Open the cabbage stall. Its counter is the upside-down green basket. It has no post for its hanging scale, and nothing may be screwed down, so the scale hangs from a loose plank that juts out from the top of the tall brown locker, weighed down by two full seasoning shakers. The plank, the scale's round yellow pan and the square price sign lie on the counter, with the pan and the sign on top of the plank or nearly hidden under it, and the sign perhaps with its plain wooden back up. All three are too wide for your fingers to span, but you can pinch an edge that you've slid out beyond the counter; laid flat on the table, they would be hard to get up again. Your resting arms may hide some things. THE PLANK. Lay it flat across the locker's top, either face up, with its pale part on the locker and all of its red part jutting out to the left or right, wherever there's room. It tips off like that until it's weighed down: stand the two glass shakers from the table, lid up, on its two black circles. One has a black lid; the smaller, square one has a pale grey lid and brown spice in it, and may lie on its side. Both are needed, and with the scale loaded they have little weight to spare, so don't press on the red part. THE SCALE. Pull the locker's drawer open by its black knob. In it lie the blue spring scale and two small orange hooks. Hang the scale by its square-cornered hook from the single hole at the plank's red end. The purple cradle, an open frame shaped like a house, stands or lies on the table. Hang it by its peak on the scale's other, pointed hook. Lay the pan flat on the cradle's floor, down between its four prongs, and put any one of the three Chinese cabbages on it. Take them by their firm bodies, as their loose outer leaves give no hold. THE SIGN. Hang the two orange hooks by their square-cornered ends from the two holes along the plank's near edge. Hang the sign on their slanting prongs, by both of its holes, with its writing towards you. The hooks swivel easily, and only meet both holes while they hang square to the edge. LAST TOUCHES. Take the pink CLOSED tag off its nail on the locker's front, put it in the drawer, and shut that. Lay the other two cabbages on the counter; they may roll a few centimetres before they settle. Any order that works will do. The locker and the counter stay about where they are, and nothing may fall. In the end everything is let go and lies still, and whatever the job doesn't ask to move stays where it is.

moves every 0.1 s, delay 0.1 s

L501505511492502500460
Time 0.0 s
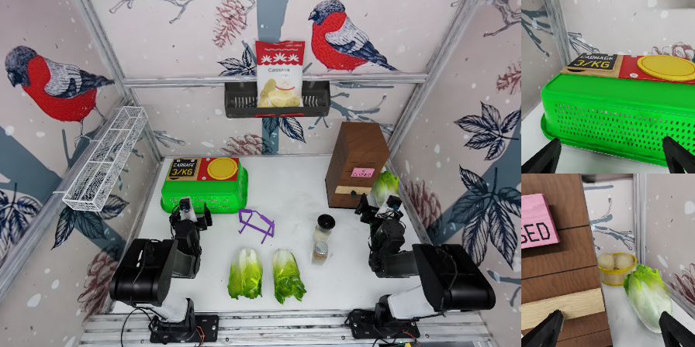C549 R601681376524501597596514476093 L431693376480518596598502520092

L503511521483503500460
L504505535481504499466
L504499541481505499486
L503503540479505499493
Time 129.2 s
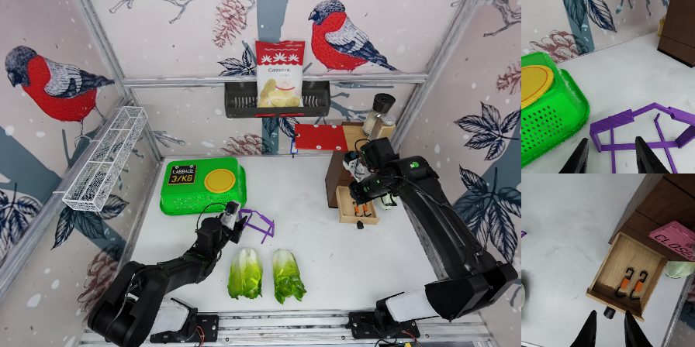C549 R572657364496590543592486538027 L476694366543535583588506452041

L489517500496500498500
L491511500498500498500
L492507500499500498500
L493505499499500498500
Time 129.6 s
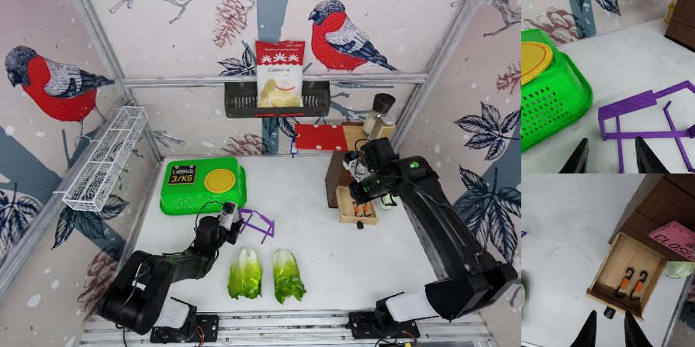C549 R572657364496590543592486538027 L473700368542540582588503453042

L493505499
L493505500500499499500
L494505500500499499500
L495502499
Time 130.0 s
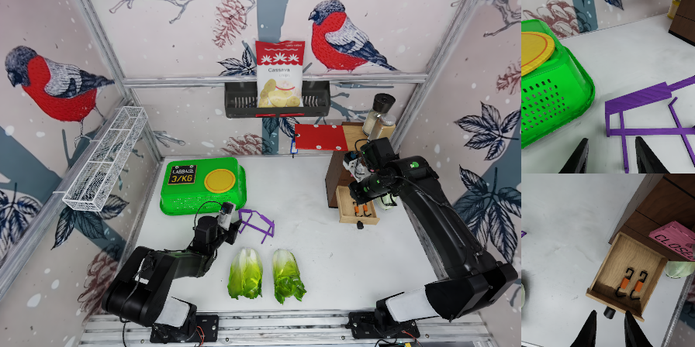C549 R572657364496590543592486538027 L472702368541542581589501454042

L495499499
L496497499
L497497498
L498498498
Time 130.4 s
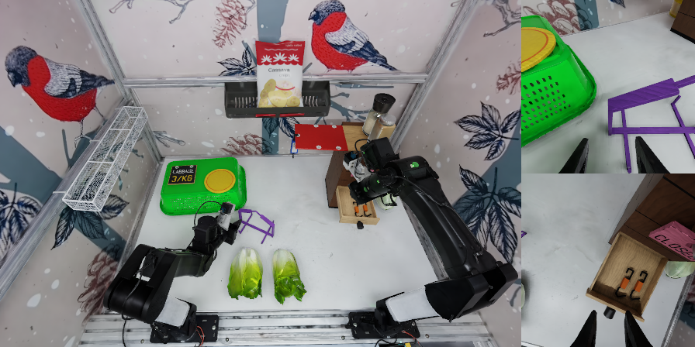C549 R572657364496590543592486538027 L471703368541542581589501454042

L497498498
L498499498
L498500497
hold
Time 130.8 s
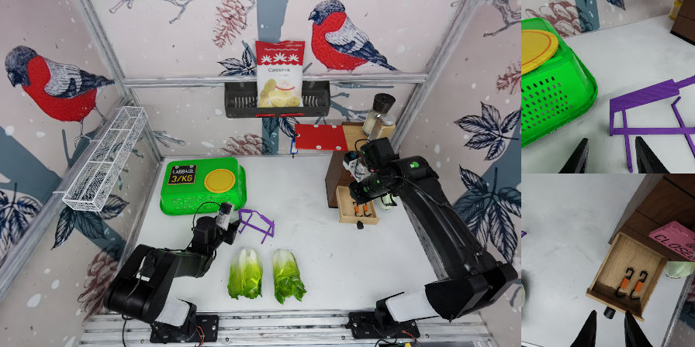C549 R572657364496590543592486538027 L471703368541541581589501454042

hold
L500498500
L500498501
L500498501
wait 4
L504501509501499500488
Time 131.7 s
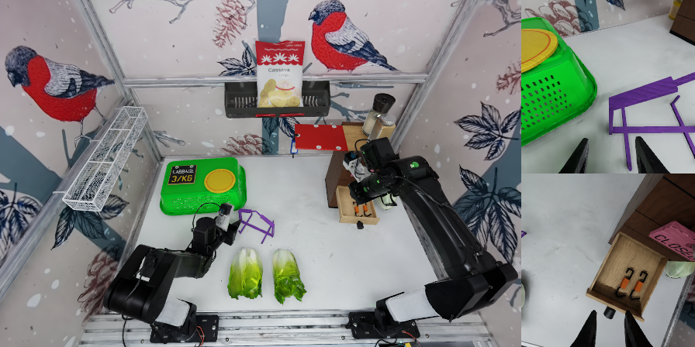C549 R572657364496590543592486538027 L471703368542541581589501454042

L508502516502498499488
L510503521502497499493
L510504521
L509501519502498500500
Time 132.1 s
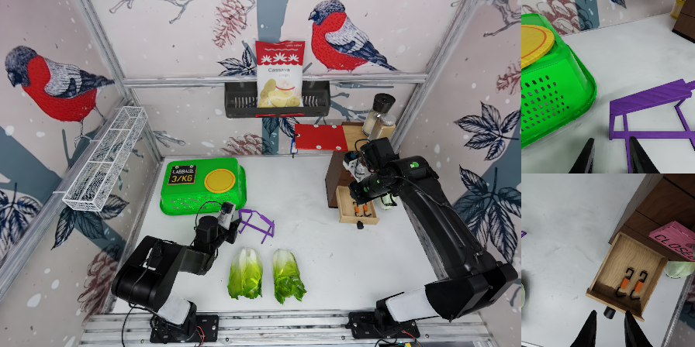C549 R572657364496590543592486538027 L473705371541541582589500455031

L507503516
L506504513501499501500
L506505511
L506505510500500501500
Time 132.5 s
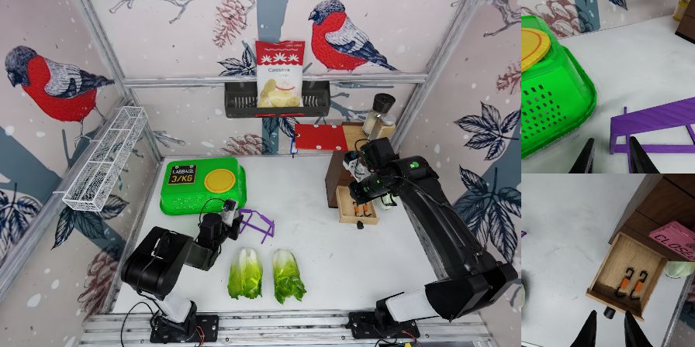C549 R572657364496590543592486538027 L474706375541540582589500455031

L507505511
L507505511
L506504508
L504503506
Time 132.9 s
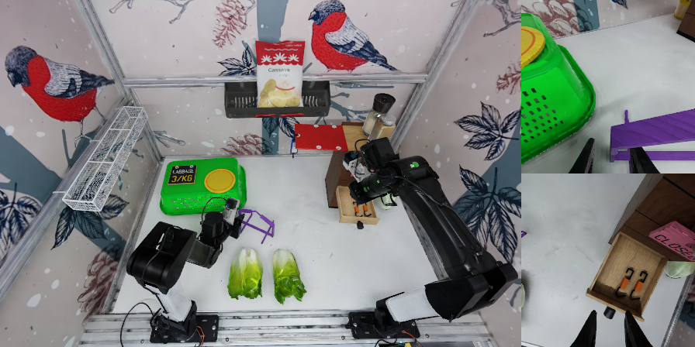C549 R572657364496590543592486538027 L475707377541540582589500455031

L503501505
L503502505
L503502505
L503502505
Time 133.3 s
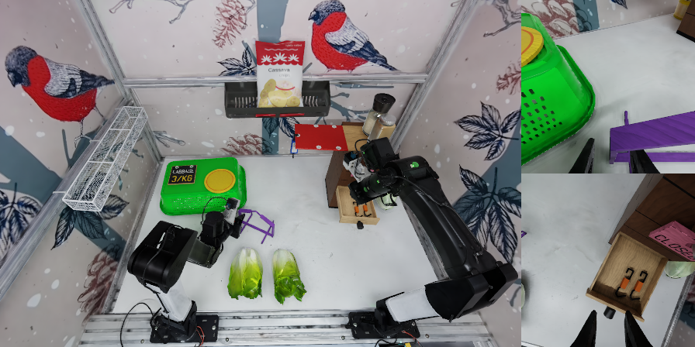C549 R572657364496590543592486538027 L475707377541540582589501455031

L502502503
L501501502
L500501501
hold
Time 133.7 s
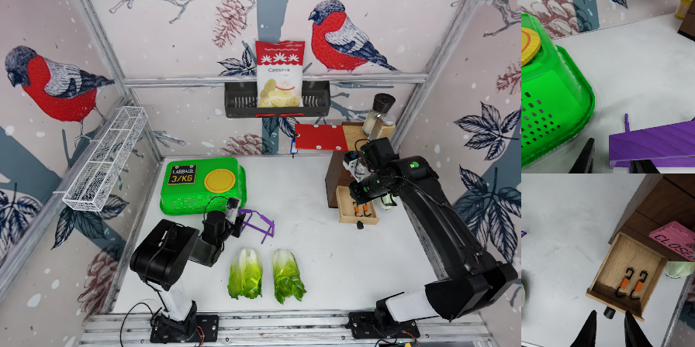C549 R572657364496590543592486538027 L476708378541540582589501455031

hold
hold
hold
L500501499499500500469
L500501499499500500469
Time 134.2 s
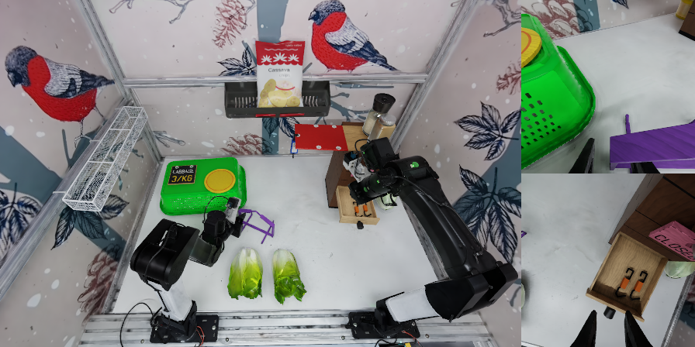C549 R572657364496590543592486538027 L476708378541540582589501455007

L500501499499500500489
hold
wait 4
L499502497497500501496
L498503495495500502496
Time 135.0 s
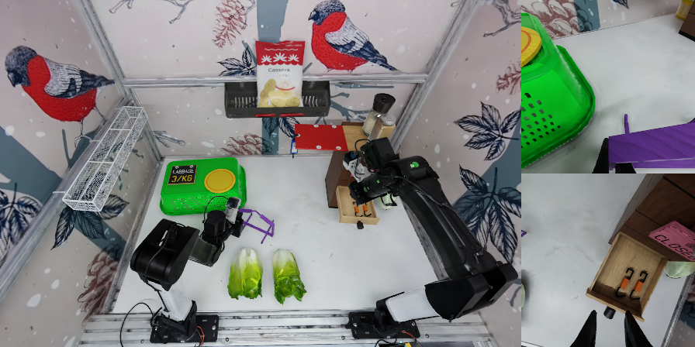C549 R572657364496590543592486538027 L476708378541540582590500456004

L497491495494499502496
L496480494494499502496
L500467505496496501496
L504460517499493500496
